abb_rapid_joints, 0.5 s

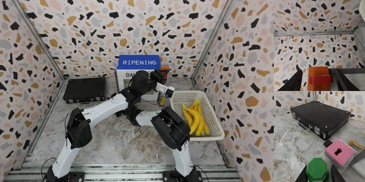R joints 42 119 66 29 -9 -2, 400 85 92, 58 71 -40, 77 -63 -2, 40. L joints -50 132 123 8 4 90, 433 -226 330, 58 -81 -2, -1 1 -100, 60. Camera -60 -57 795, 64 -2 -77, -1 -100 1
T_ROB_R: MoveAbsJ [42.0,118.8,65.8,28.6,-8.8,-2.5], vmax, fine, tool0;
T_ROB_R: g_MoveTo 40.0;
T_ROB_L: MoveAbsJ [-49.7,132.3,122.6,8.1,4.4,90.4], vmax, fine, tool0;
T_ROB_L: g_MoveTo 59.8;

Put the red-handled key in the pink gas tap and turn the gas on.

T_ROB_R: MoveAbsJ [42.3,119.2,67.0,29.0,-8.7,-3.9], vmax, fine, tool0;
T_ROB_R: g_MoveTo 0.0;
T_ROB_L: MoveAbsJ [-49.9,132.4,123.0,7.7,3.9,90.3], vmax, fine, tool0;
T_ROB_L: g_MoveTo 59.6;
